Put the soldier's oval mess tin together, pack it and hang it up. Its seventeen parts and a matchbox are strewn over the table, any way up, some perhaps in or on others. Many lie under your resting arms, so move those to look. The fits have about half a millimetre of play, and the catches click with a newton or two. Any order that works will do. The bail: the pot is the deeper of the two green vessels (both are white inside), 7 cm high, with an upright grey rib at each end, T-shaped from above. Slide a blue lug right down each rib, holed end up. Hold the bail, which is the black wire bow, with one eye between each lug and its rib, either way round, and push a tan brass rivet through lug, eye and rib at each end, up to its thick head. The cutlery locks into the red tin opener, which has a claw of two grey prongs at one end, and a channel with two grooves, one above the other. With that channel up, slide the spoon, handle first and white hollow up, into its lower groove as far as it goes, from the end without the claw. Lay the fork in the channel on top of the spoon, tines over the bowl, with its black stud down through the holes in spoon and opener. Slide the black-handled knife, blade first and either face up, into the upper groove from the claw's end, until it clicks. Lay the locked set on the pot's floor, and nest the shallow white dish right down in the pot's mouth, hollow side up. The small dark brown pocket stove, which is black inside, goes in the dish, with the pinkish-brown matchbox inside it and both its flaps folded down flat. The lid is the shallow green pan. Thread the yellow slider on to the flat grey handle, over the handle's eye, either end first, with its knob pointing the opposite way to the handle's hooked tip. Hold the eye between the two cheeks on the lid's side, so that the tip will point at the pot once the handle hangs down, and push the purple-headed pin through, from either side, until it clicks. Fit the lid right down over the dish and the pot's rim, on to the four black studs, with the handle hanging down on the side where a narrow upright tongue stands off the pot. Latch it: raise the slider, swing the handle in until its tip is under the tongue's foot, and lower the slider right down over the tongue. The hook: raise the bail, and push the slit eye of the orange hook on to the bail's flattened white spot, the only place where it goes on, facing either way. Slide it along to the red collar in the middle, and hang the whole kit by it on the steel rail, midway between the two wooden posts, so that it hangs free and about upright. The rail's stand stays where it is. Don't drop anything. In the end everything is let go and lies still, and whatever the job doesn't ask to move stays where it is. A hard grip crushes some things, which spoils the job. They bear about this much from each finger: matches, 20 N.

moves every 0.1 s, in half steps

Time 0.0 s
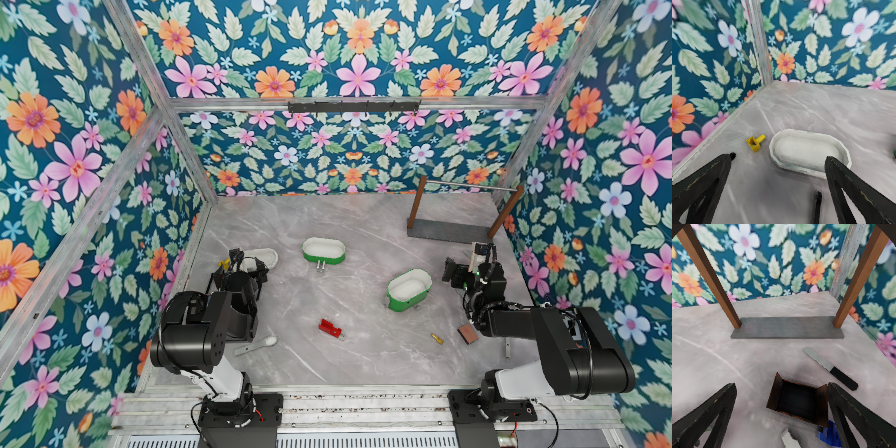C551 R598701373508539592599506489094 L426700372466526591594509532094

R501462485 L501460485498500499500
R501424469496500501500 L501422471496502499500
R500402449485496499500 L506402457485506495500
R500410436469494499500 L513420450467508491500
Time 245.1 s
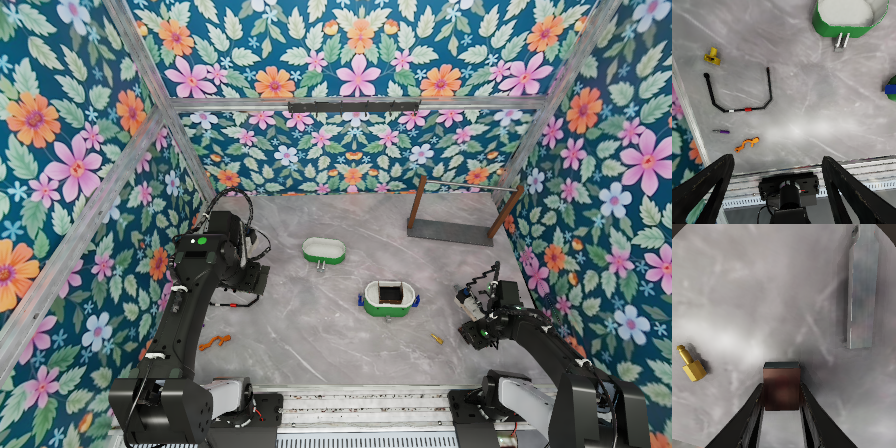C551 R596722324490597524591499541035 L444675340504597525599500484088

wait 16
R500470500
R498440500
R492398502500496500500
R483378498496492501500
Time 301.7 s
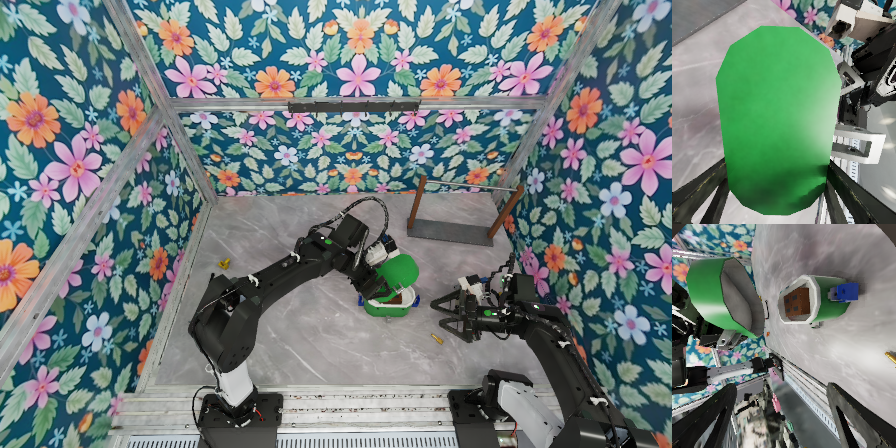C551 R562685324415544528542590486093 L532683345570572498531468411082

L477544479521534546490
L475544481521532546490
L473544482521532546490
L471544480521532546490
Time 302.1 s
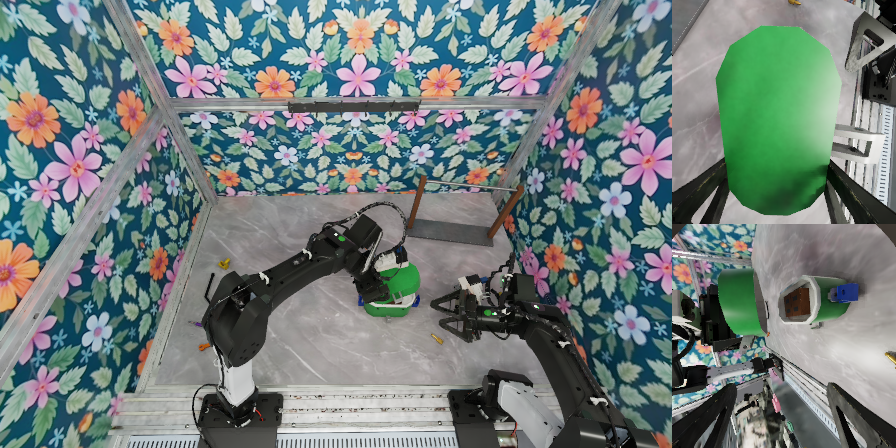C551 R562685324415544528542590486093 L532687345554584501518490402082

L473544482521532546490
L472542484523532546490
L477542491518526541490
L480540494510520535490
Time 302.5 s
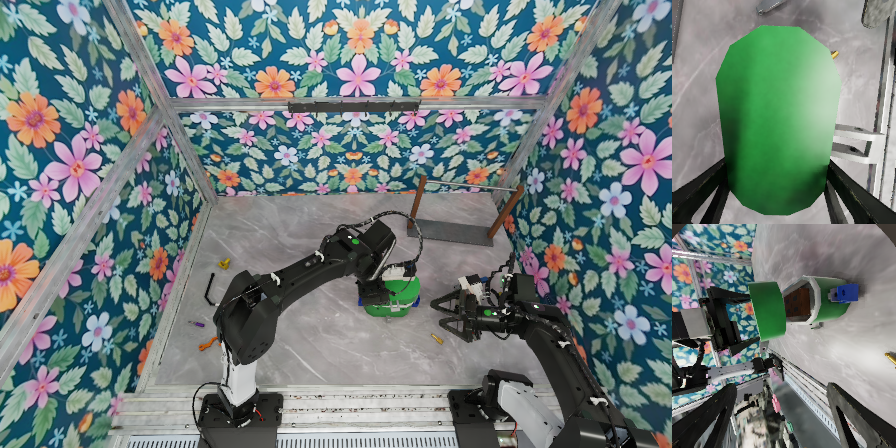C551 R562685324415544529542590486093 L531691344540592507503506400082

L485538497504512528490
L482532494501508520490
L486528491496504517490
L488524493493502512490
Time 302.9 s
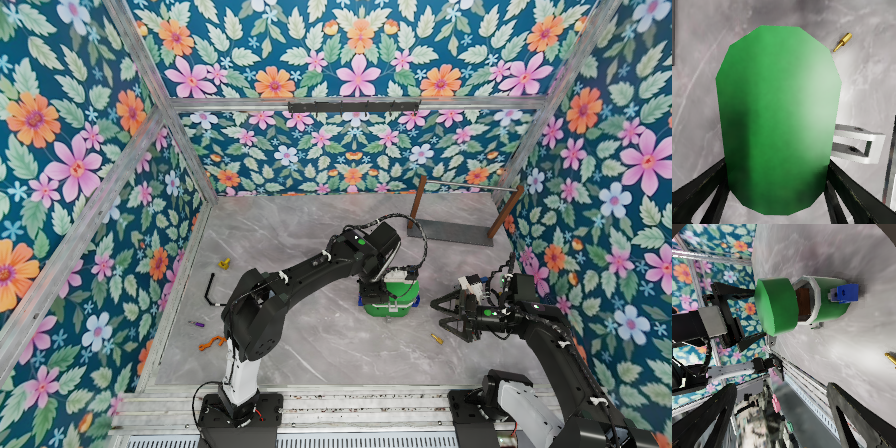C551 R562685324415544529542590486093 L532693347534593510498511401082

L492528494492500510490
L492530494490500511490
L492524494492498510490
L492518492492498508490
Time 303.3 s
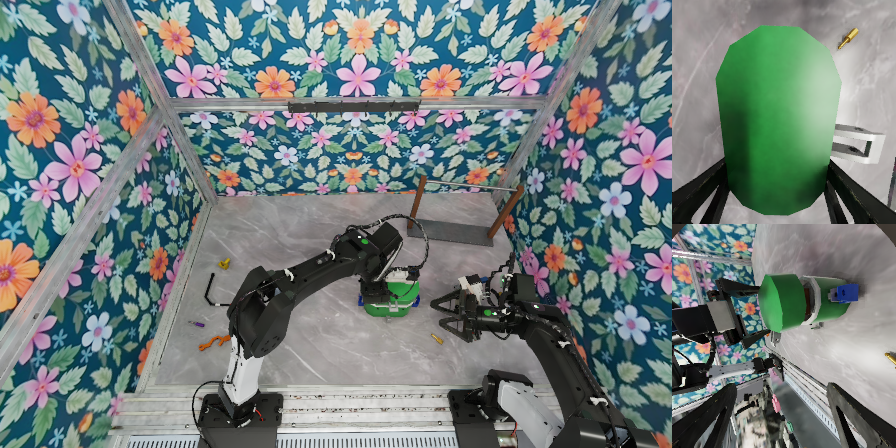C551 R562685324415544529542590486093 L532695348533594510498511401082

L489514488492498508490
L489512486491498506490
L489512486491498506490
L489514486491498506490
L489514486491500506490
L489512488493500506490
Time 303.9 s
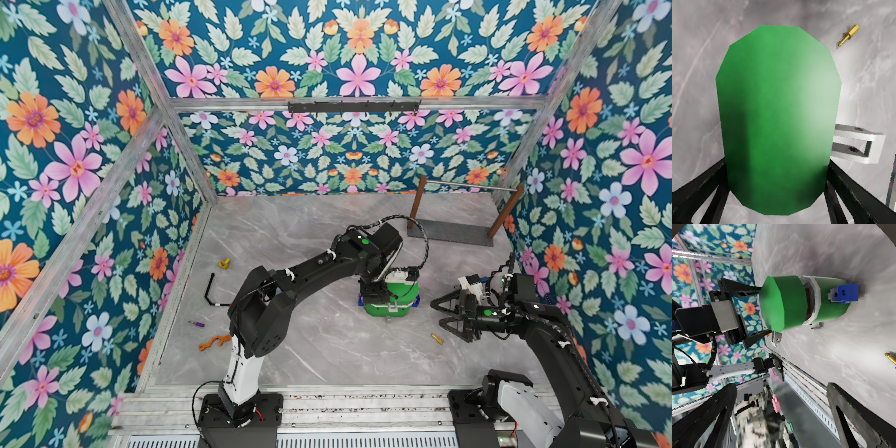C551 R562685324415544529542590486093 L532696347531595509498510401082

L491508490493500506490
L496504493
L499502496
hold
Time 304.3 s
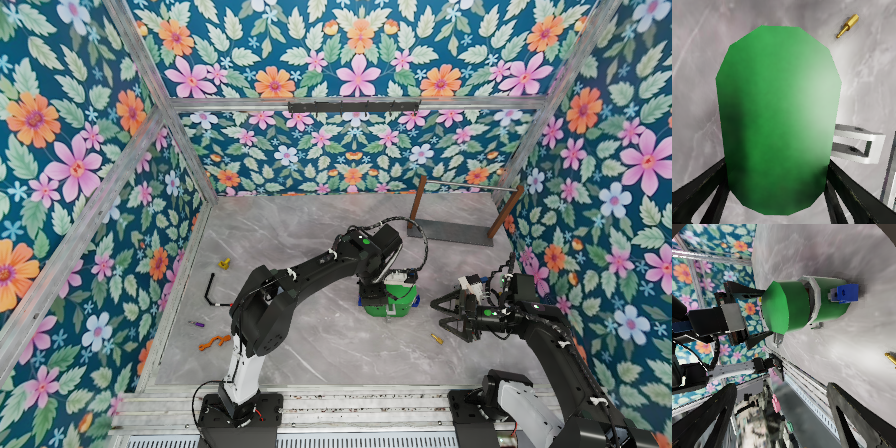C551 R562685324415544529542590486093 L530697346529596506497507400082

L502496500
L504496501
L504496501
hold
hold
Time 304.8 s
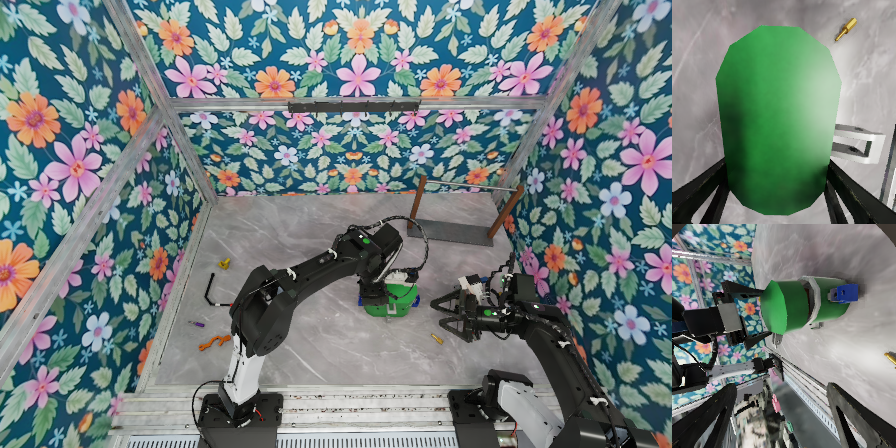C551 R562685324415544529542590486093 L531697346529595506497507400082

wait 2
L500506502501498498490
L503508505
L503512505
L501516504
L499518502
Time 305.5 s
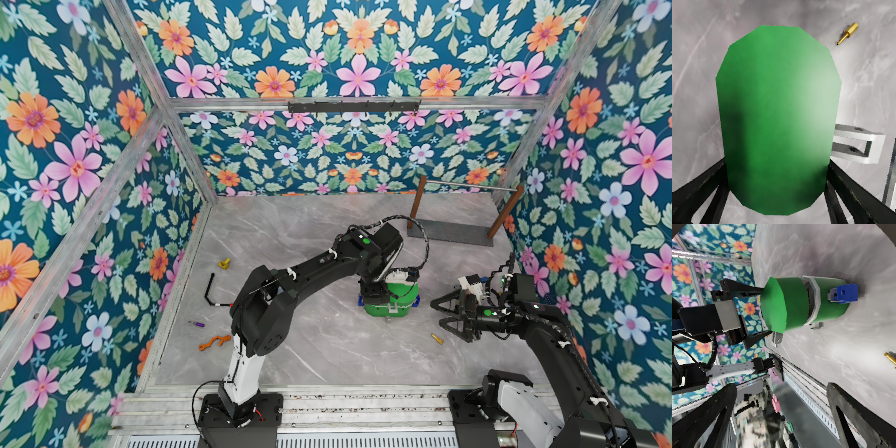C551 R562685324415544529542590486093 L532697347531595508498509400082

L496518499
L496518499
L495516497
L496516499
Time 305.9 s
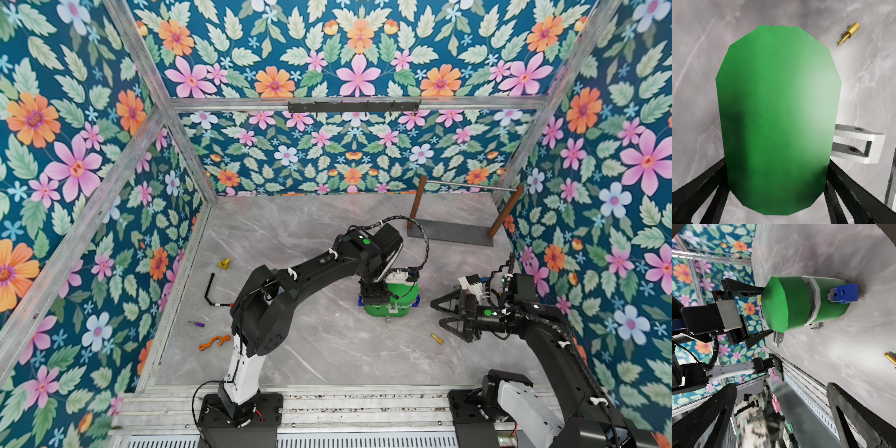C551 R562685324415544529542590486093 L532697347531595508498509400082

L498516500
L499512502
L503506503
L503502505
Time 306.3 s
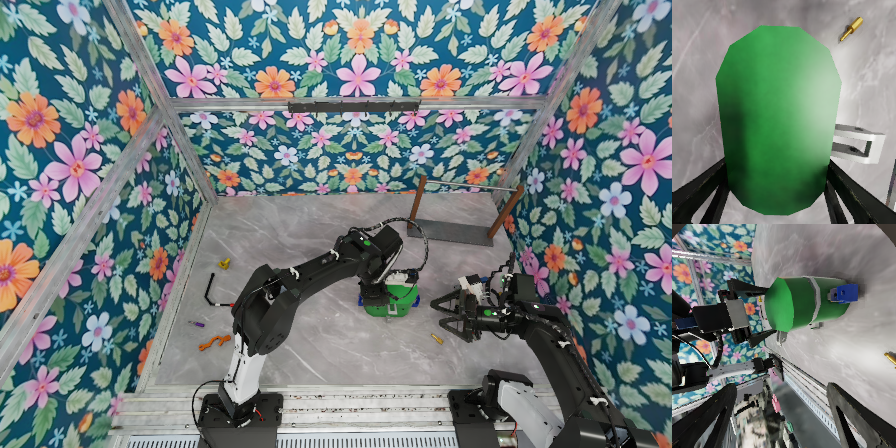C551 R562685324415544529542590486093 L532699347530595507498508400082

L506500507
L506496509
L509494510
L509496510
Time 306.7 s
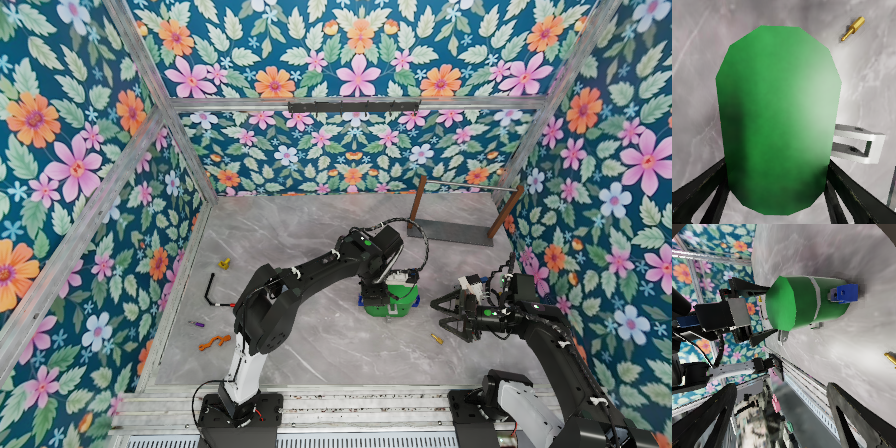C551 R562685324415544529542590486093 L532700347530595507498507400082

L508498508498500500490
L505498505496500501490
L503496503494500501490
L502500501492500502490
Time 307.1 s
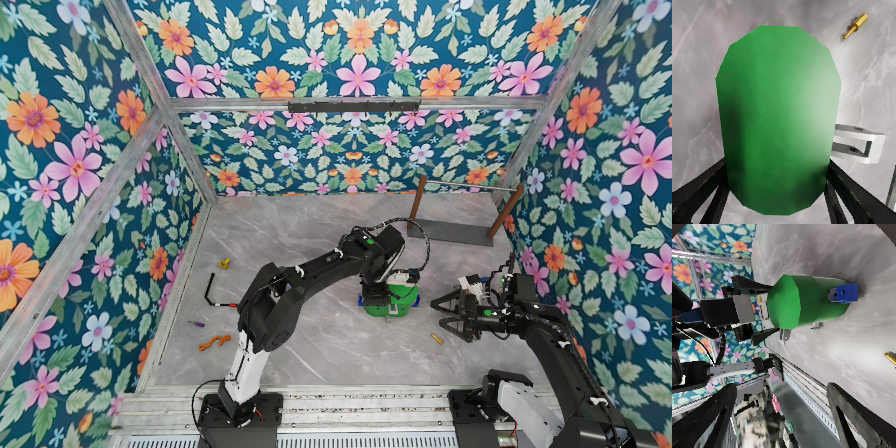C551 R562685324415544529542590486093 L533701348528596505498506400082

L502502500490500502490
L502502500492500502490
L501498498
L501490498
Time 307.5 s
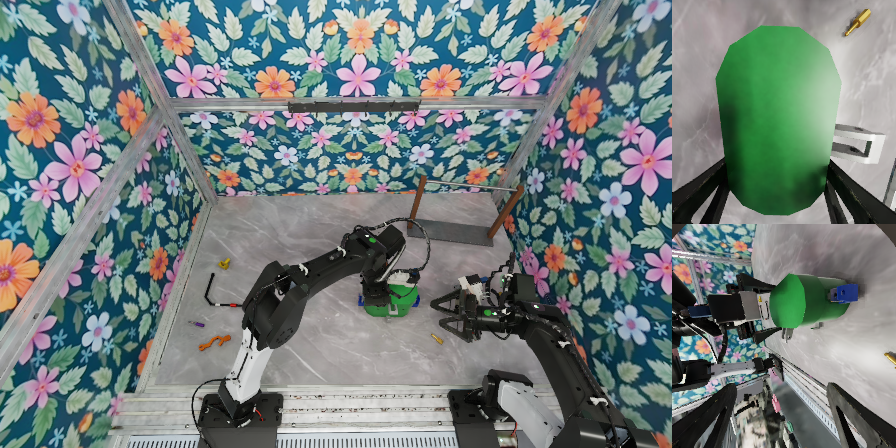C551 R562685324415544529542590486093 L533702348526596502498503400082

L501490498
L501490498
L501490498
L502492500
L501494498
hold
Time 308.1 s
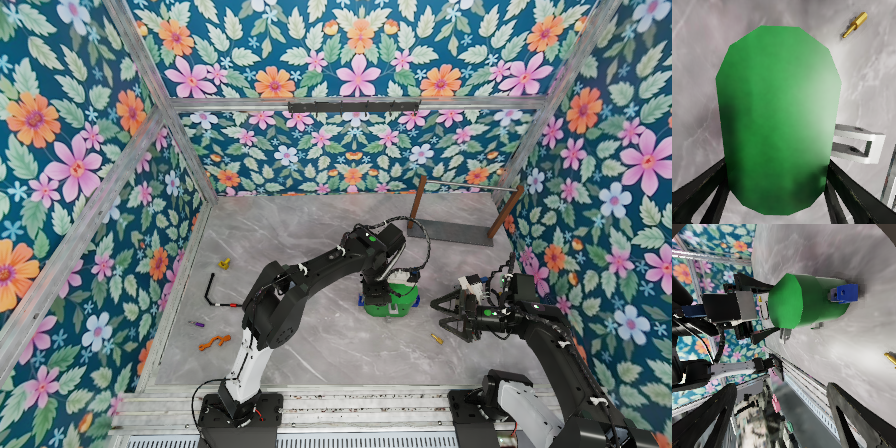C551 R562685324415544529542590486093 L533701348526596502498502400082

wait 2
L502502500
L502504500
L500508500498500500490
L500510500
L500512500496500501490
L500514500
L500512500
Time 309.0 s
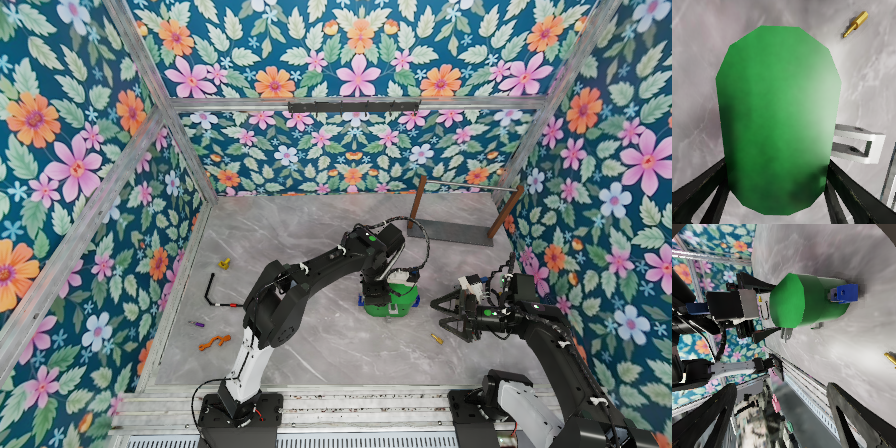C551 R562685324415544529542590486093 L533702348526596500498501400082

L500508500
L500506500
L500506500
L500506500
L500504500
L500504500
L500504500
L500504500
L500504500
L500504500
L500504500
L500504500
L500504500
L500504500
L498504500
L499504502
L498504500
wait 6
L500504500500500500514
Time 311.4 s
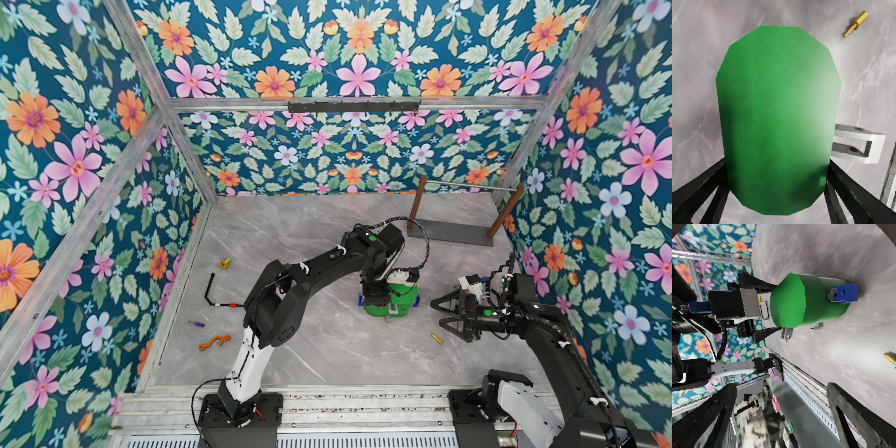C551 R562685324415544529542590486093 L533703348527596500498500400082

L500504500500500500511
L500504500500500500510
L496496501
L496488501
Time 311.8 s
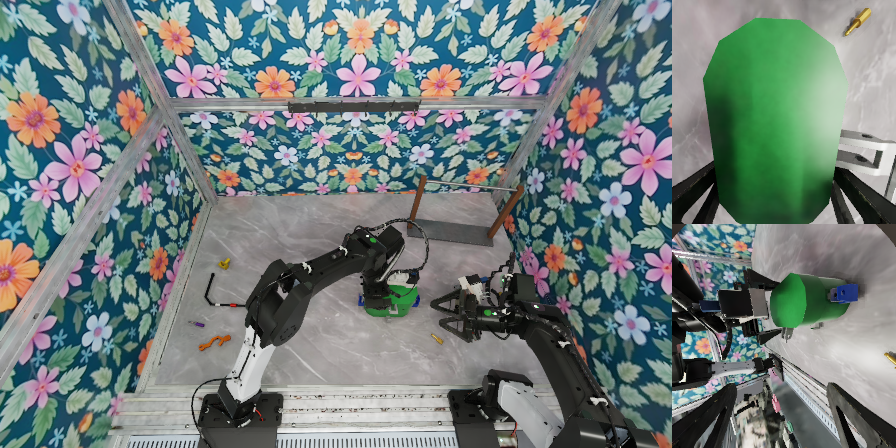C551 R562685324415544529542590486093 L533705347527596499498499400092

L496486501
L496486501
L497486503
L497486503
L499486502
L499486504
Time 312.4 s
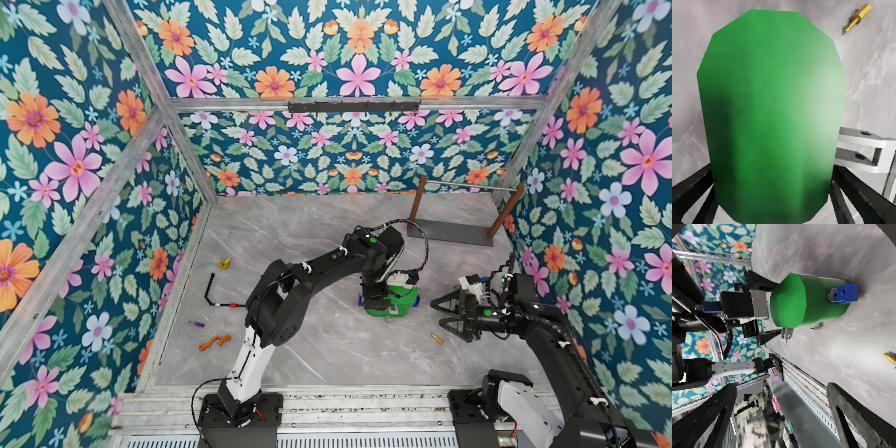C551 R562685324415544529542590486093 L532705347526597498498498400092

L501486506
L501486506
L503488503
L502490501
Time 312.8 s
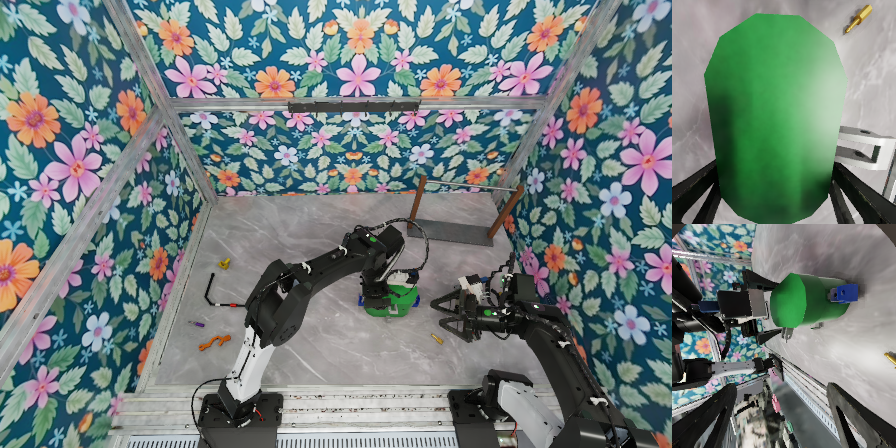C551 R562685324415544529542590486093 L532704348526597499498499400092

L502492501
L502496501
hold
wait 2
R516512509501492487495 L496486501
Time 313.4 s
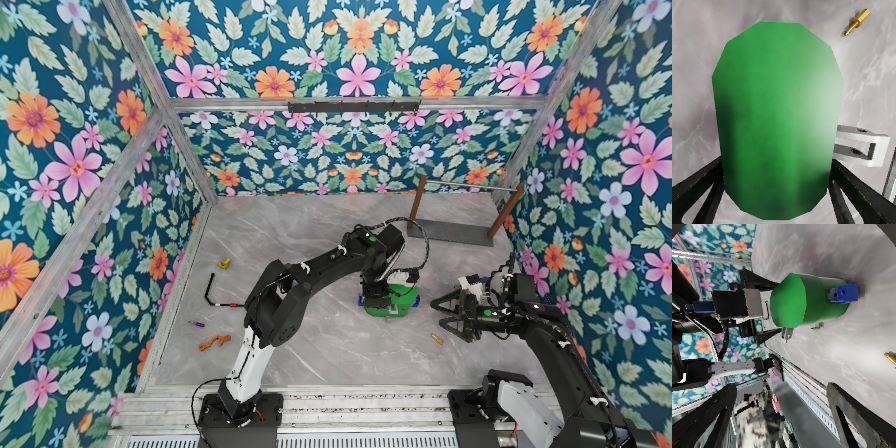C551 R562685324415544529542590486093 L533703348526596500498500400092

R535524517502484473495 L492470500
R548534522504476462491 L479454499500496500500
R553544514502472456494 L467442498498492500500
R550546503504468456491 L439452496499480502500
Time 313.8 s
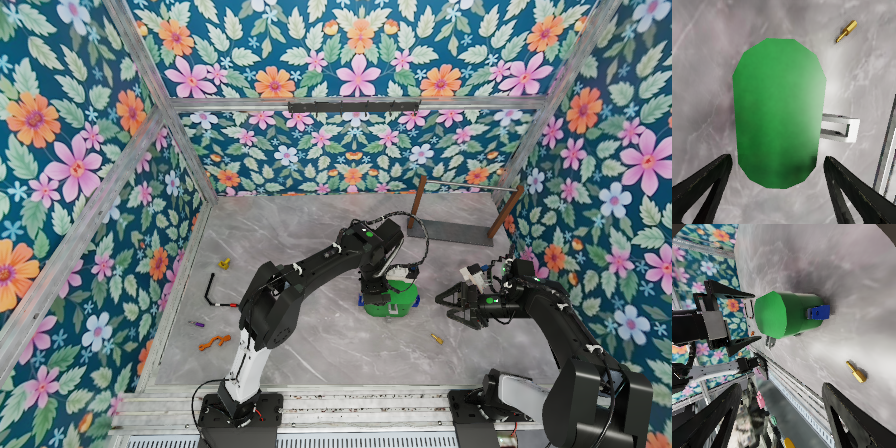C551 R569689330421557522557582492082 L531696348528596501500501400092

R549540501504468456494 L419466494497468503500
R540536497502474465500 L424490491495466505500
R540536495500476465494 L420502490493462506500
R542536496498476466494 L420510492493458506500
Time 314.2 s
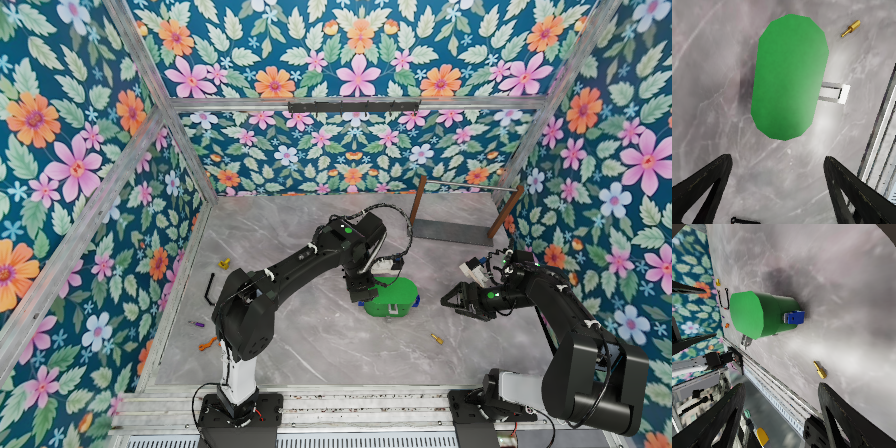C551 R576693332431571514572570503074 L519689347528596506515502401092

R536530498497480470500 L429514494493462506500
R539532501497478468494 L426504499495460503500
R544534502496478466494 L424500499496456501500
R539530501495480470500 L431506496495462503500
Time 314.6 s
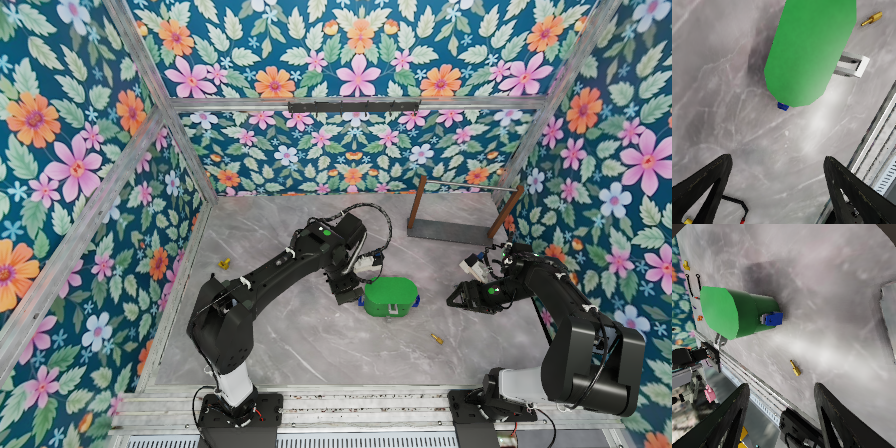C551 R582697335442581510581557512067 L507687346526596510534501406092

R541534501495480468494 L427504496497460503500
R544534502496478466494 L425504495495458503500
R537530502497480470500 L430512492493462504500
R541532507499478467493 L424506493495460503500
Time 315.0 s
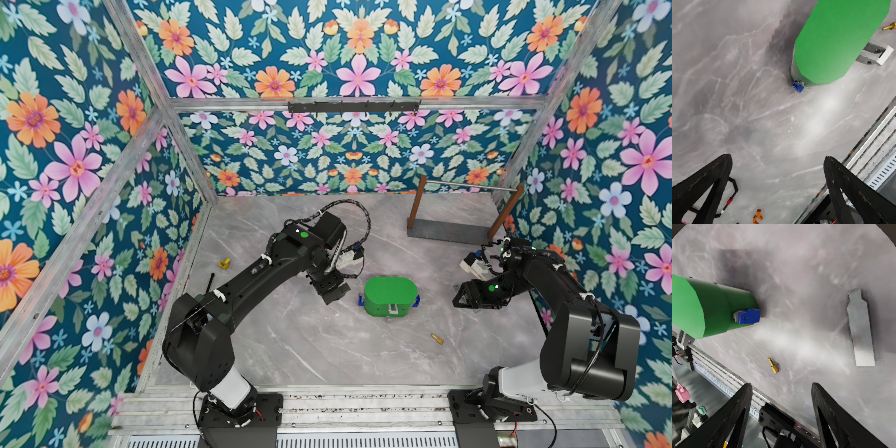C551 R588701337454588505587545519060 L497684346524596516551501414092

R545534508498476466493 L420506490493458504500
R539530509497480470500 L427512488493462504500
R542530511499478467494 L422508490491460504500
R545532510500476463494 L419510486491458504500
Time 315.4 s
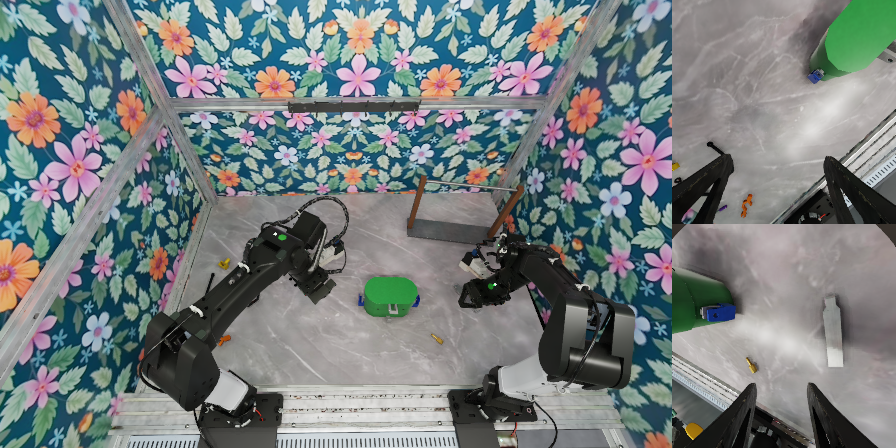C551 R593705339465594502591533526053 L487681345522595520564501423092

R539528509499478467500 L427514488489464505500
R543530510498478466494 L423512485491462504500
R548532513498478464494 L420510484491460504500
R542528511499480469500 L428514484489464505500
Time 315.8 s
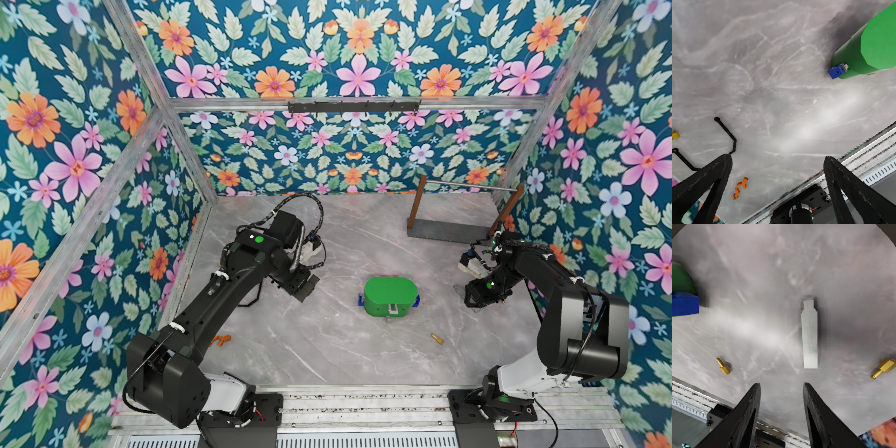C551 R599709342482598500591516537044 L474679344518595525579501439092

R546530512499480467494 L424510483489462505500
R549530515500478463494 L420510484489460505500
R542528513499480467500 L428512484489464505500
R530520505496486476500 L428510482488464503500
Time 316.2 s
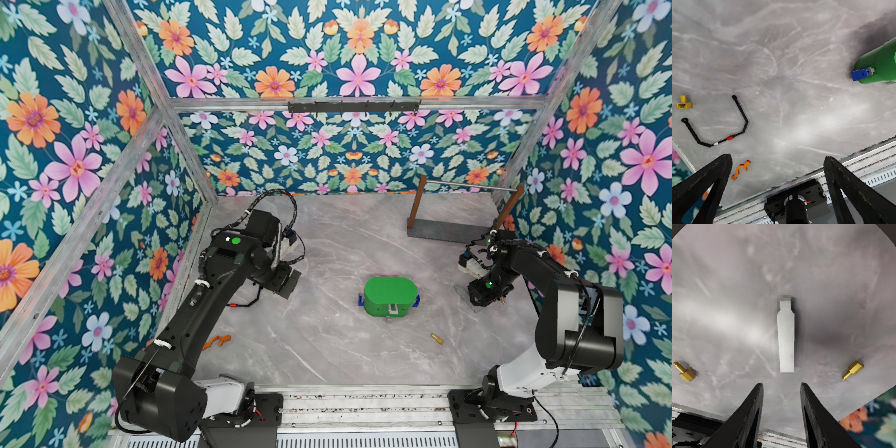C551 R605712345497600501589502546039 L462676343513595528589501455092

R518514498495492487500 L432512483488466503500
R508510492494496493500 L432514483488466503500
R504510491495496495500 L454516486490476502500
R502508489493498497500 L462516486490480502500
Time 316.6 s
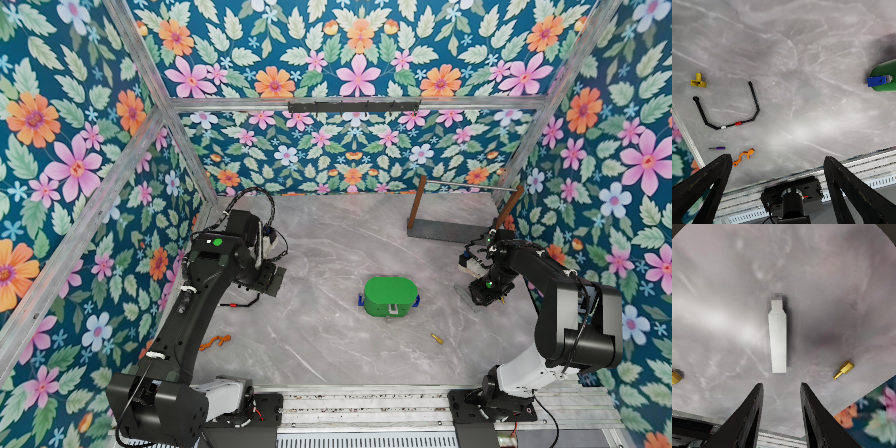C551 R607713346500600502588499548039 L453674342509595528595501468092

R502510489493498497500 L467516489490482500500
R500508490493498497500 L465516490490480500500
R498506490 L469514491492482500500
R498504492 L473512492492486502500
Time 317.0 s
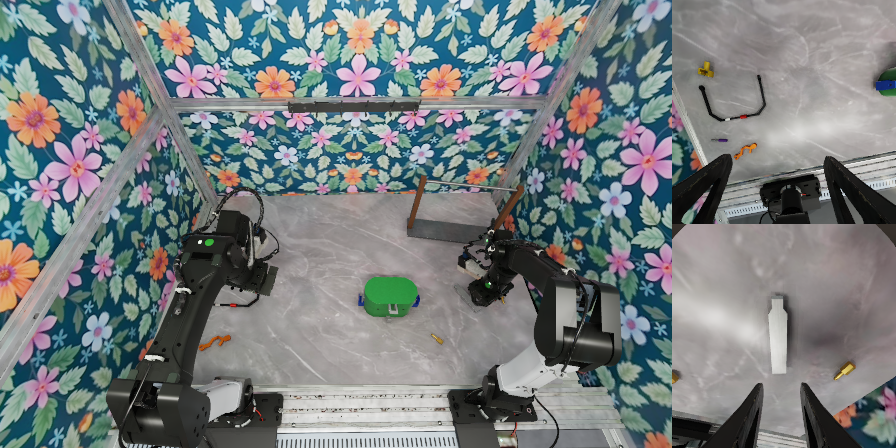C551 R607713345501600500587499549039 L449674341506596528597500476092

R498502492 L478512493492488502500
R500502492 L478512495492488502500
R498502492 L477510497494486499500
R499502494 L479508497494488499500
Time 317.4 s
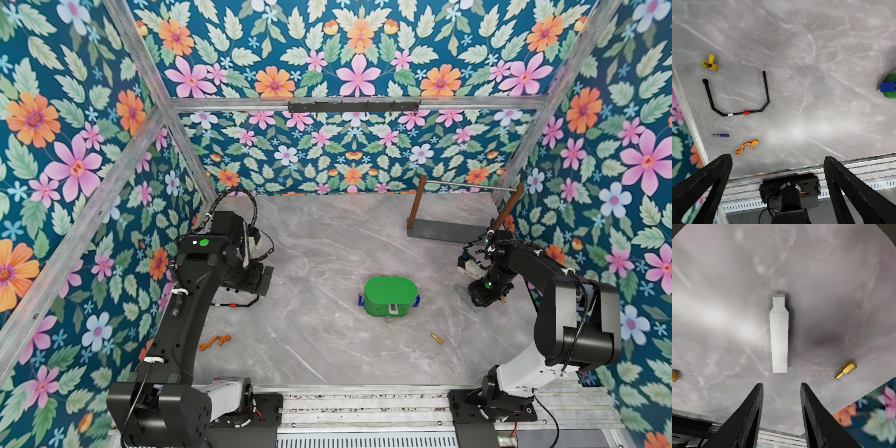C551 R607713345502600499587499549039 L446674340505596527598500481092

R499502496 L485508497496490499500
R499502496 L492508500496494501500
L494508501
L494510501496496501500
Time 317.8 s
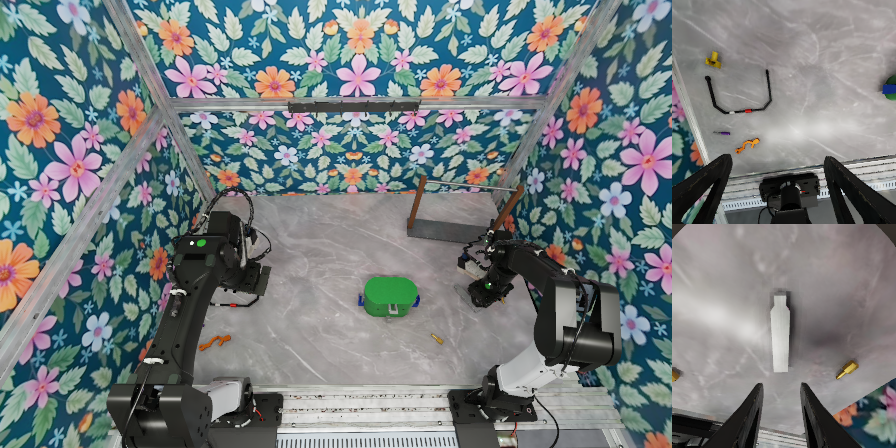C551 R607713344502600499587499549039 L445674340505596527598500482092

L496510501
L496510501
L496510501
L496510501
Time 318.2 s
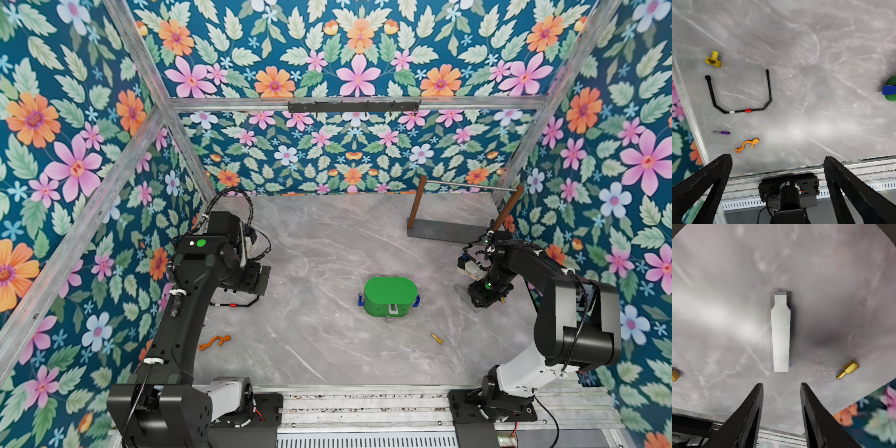C551 R607714344501600499587499549039 L445674340505596527599500483092

L498508500
L498508500
L500508500
L500506500
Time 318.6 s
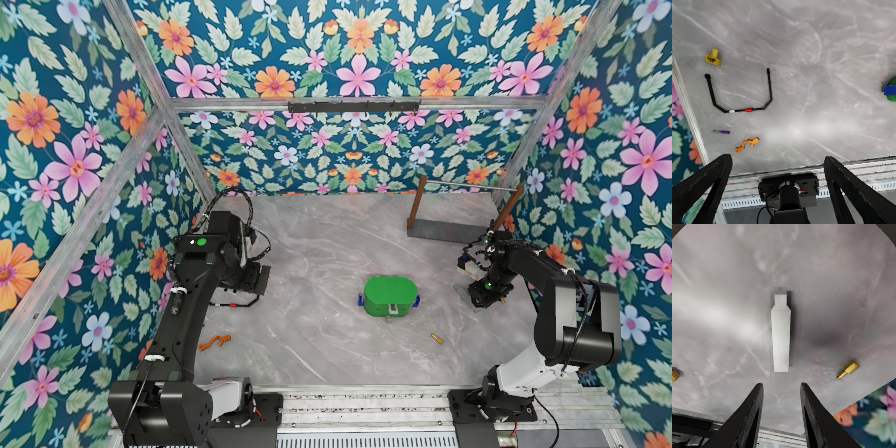C551 R607714344501600499587499549039 L444675340504596526599500484092

hold
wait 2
R500516500
R500528500
R500532500
